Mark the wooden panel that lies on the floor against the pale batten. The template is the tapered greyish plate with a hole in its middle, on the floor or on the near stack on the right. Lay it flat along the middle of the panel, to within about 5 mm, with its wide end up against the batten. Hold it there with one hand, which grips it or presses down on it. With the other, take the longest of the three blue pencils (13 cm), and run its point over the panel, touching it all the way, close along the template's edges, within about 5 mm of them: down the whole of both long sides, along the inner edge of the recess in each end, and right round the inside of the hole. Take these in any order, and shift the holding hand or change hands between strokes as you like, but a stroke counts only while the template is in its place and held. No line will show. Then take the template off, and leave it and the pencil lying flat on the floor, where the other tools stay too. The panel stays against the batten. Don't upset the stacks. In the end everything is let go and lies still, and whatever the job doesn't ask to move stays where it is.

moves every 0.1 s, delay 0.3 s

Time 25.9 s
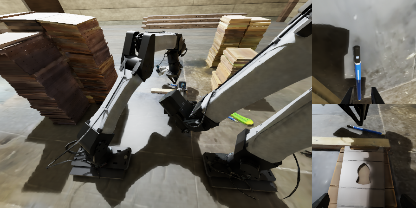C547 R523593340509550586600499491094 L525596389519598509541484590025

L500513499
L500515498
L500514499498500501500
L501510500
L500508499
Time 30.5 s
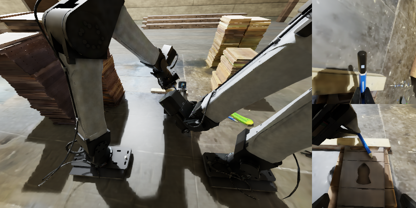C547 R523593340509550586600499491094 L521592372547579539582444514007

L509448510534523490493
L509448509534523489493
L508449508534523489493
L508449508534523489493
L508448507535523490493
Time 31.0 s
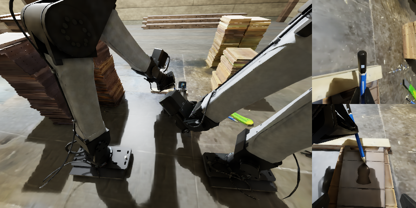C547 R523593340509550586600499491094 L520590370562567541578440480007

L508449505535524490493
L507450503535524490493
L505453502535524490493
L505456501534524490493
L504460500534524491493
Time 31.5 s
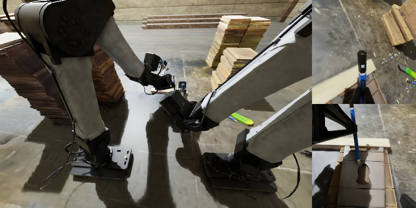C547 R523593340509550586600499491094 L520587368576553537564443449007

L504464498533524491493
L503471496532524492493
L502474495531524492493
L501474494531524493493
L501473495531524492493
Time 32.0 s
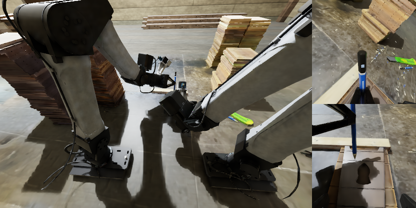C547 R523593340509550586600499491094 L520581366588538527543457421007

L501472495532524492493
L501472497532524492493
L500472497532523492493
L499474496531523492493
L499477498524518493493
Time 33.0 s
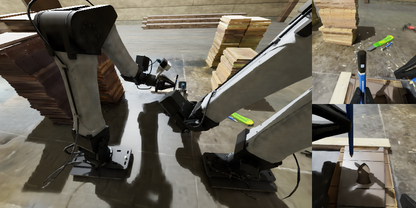C547 R523593340509550586600499491094 L519579359597524495495498400007

L498483503508504495493
L499482506508503495493
L499481507508502495493
L500483507507501496493
L500487504505501497493
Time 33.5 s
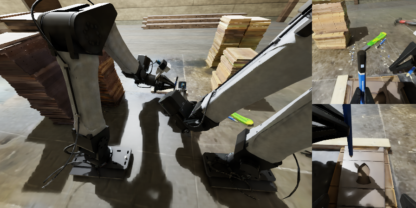C547 R523593340509550586600499491094 L519579357597523488486508401007

L501490503503501498493
L501491502503500499493
L500494502
L500496500
L500497500
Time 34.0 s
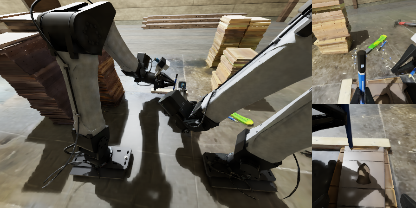C547 R523593340509550586600499491094 L519576359597520487484513402007

hold
hold
L500502499
L499503499
L499503499
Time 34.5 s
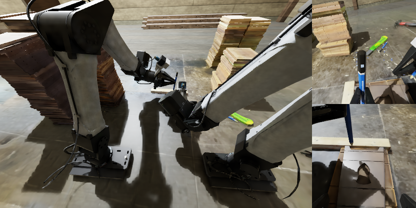C547 R523593340509550586600499491094 L519574359597520487484515402007

L499503499
L499503499
L500502500
L500502500
hold
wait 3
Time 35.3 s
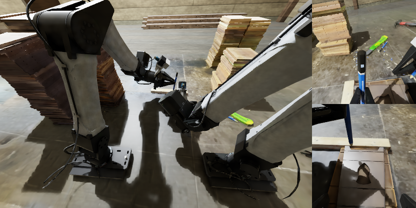C547 R523593340509550586600499491094 L519574359597520488484515402007

R498500498500500500460 L513501501500504499493
R496501497500500500460 L525502501501507499493
R496503497500500500460 L536503504502509499493
R498504499500501500460 L542507503502511499493
R501506501500502500460 L542511501501511499493
R501507501501502500474 L538512501501510499493
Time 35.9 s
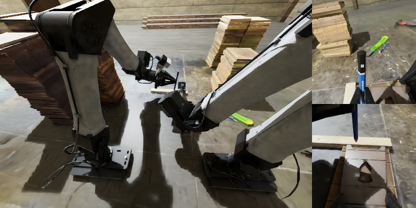C547 R522594339507550586600499492050 L522573360597520486483517403007

R500505501501502500492 L527510501500507499493
R500505501 L516516501498504500493
R501505501 L508522502496502501493
R502504502 L506521502496502501493
R502505501 L506516502498502501493
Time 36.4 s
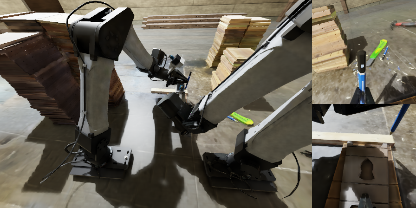C547 R521595339507551586600498493000 L535574360595519476472520406007

R502507501 L505508502
R503509501 L505506501
R504510500 L505507500
R505509499 L505508500
R506510498 L504507500
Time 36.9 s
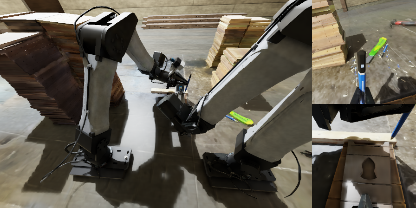C547 R521597339507551586600499493000 L536578361595520475471517406007

R507510498 L503505498
R508512496 L502502498
R510515495
R510515494498501498500
R510515494497501497500
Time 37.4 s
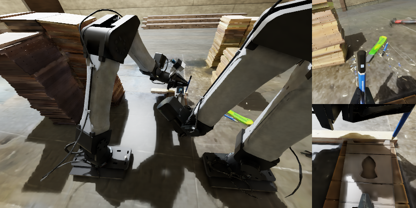C547 R521599339507549587600500492000 L537580361594520474470517406007

R509515493496500496500
R509515493495500495500
R509515493495500495500
R509516493495500495500
R509515493495500495500
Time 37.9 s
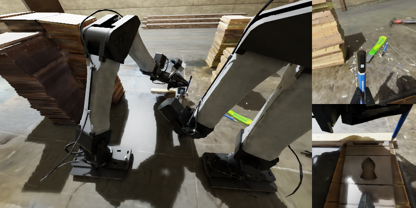C547 R521599340506546588600504491000 L537580361594520474470517406007

R509514493495500495500
R509514493494499495500
R509514493494499494500
R508514493494499494500
R508513493494499494500
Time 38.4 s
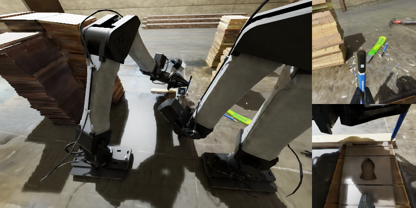C547 R521599340507545589599505490000 L537580361594520473470517406007

R508513493494499494500
R508513493494499494500
R508513493494499494500
R508513493494499494500
R508513493494499494500
R508513493494499494500 L500507502498499501493
R508513493494499494500 L500514504497499501493
R508513493494499494500 L498515509497498501493
R508513493494499494500 L496511514497497501493
R508514493494498493500 L495504506498498501493
R508513493494498493500 L496505497497498502493
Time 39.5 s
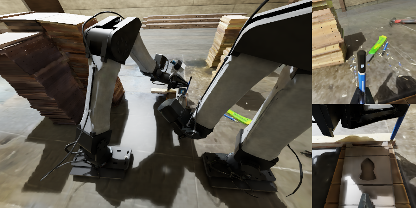C547 R521599340507545589599506489000 L537582361594520473470516406007

R508513493494498493500 L495506491493498504493
R508513493494498493500 L495506488490498505493
R508513493494498493500 L494505486486497507493
R508513493494498493500 L493505484483497508493
R508513493494498493500 L493506481480497509493
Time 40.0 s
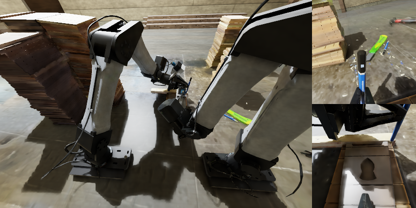C547 R521599340507545589599506489000 L538583362594518473469517406007

R508513493494498493500 L494506481480497510493
R508513493494498493500 L494506480479496510493
R508513493494498493500 L494507479479496510493
R508513493494498493500 L494507479479496511493
R508513493494498493500 L495508481480496511493
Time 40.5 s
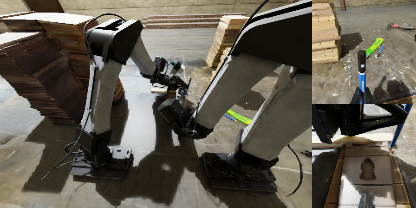C547 R521599340507545589599506489000 L537583359594518471470506405007

R508513493494498493500 L495508481480496511493
R508513493494498493500 L495509481480496511493
R508513493494498493500 L495509481480496511493
R508513493494498493500 L495509481481496511493
R508513493494498493500 L495510481481496512493
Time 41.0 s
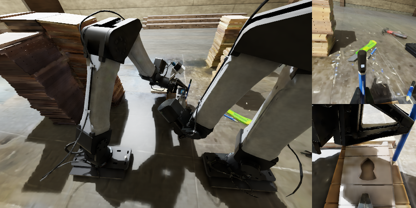C547 R521599340507545589599506489000 L536583354593517469471486405007

R508513493494498493500 L495510481481496512493
R508513493494498493500 L495511481481496512493
R508513493494498493500 L494511480481496512493
R508513493494498493500 L494511481482496512493
R508513493494498493500 L494511482483496512493
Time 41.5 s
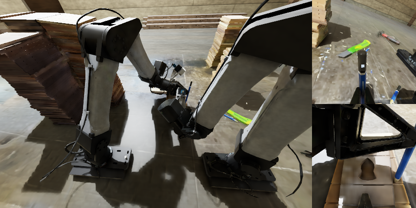C547 R521599340507545589599506489000 L535584349593517466473467409007

R508513493494498493500 L495509483486497511493
R508513493494498493500 L495508483489497509493
R508513493494498493500 L495506483493498508493
R508513493494498493500 L495504484495498507493
R508513493494498493500 L496503488497498506493
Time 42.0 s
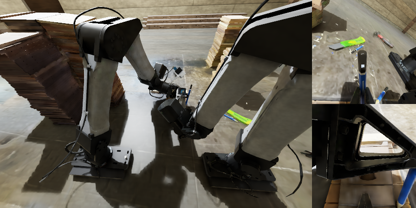C547 R521599340507545589599506489000 L534586344591518464478448417007

R508513493494498493500 L497499492499498504493
R508513493494498493500 L497488498503498502493
R508513493494498493500 L498480500505498500493
R508513493494498493500 L499471512509496498493
R508513493494498493500 L499466524512495496493
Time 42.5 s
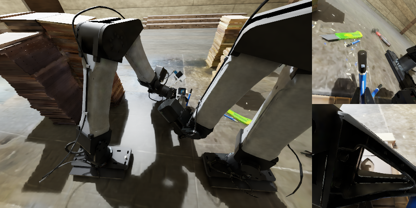C547 R521599340507545589599506489000 L534588339590520462480441421007

R508513493494498493500 L494471526518495494493
R508513493494498493500 L489476525523495493493
R508513493494498493500 L483482521527496492493
R508513493494498493500 L482486518529496492493
R508513493494498493500 L482489516531497493493
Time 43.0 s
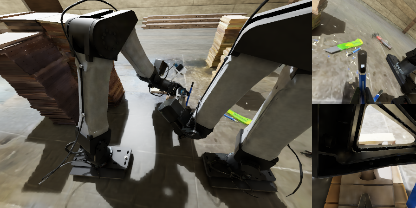C547 R521599340507545589599506489000 L535581343592519465479449417007

R508513493494498493500 L482490514531497493493
R508513493494498493500 L482492513531498494493
R508513493494498493500 L482494511529498495493
R508514493494498493500 L486495508523498496493
R508513493494498493500 L490498505515498499493
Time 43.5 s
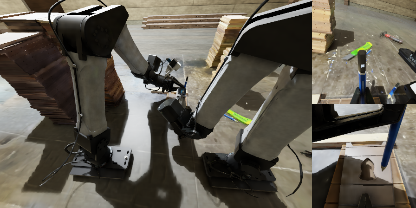C547 R521599340507545589599506489000 L529577350595519473477482404007

R508513493494498493500 L493501503508498500493
R508513493494498493500 L495504502504498501493
R508513493494498493500 L495506503501497502493
R508513493494498493500 L495509503500497503493
R508513493494498493500 L495511503499497503493
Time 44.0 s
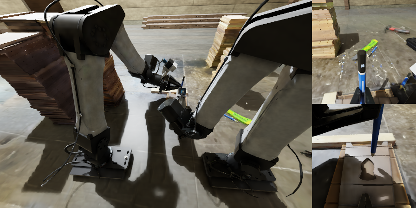C547 R521599340507545589599506489000 L526577352595519477476502403007

R508513493494498493500 L495511503499497503493
R508513493494498493500 L495509503499497503493
R508513493494498493500 L495506504500497502493
R508513493494498493500 L495505504500497502493
R508513493494498493500 L495506504500497502493
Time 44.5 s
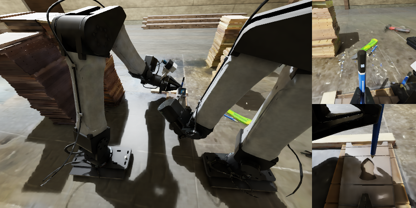C547 R521599340507545589599506489000 L526578352595519476476502403007

R508513493494498493500 L495506504500497502493
R508513493494498493500 L496505503500497502493
R508513493494498493500 L497504501
R508513493494498493500 L498504499
R508513493494498493500 L499502498
R508513493494498493500
R508513493494498493500
